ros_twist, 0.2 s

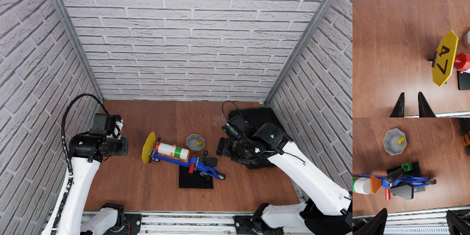R 206 -146 265, 32 12 -94, -27 -94 -20, 79. L 238 284 258, 50 -4 -87, -2 -100 4, 17. Camera -115 66 891, 63 -1 -78, 1 -100 2

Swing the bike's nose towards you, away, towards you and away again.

finished: true
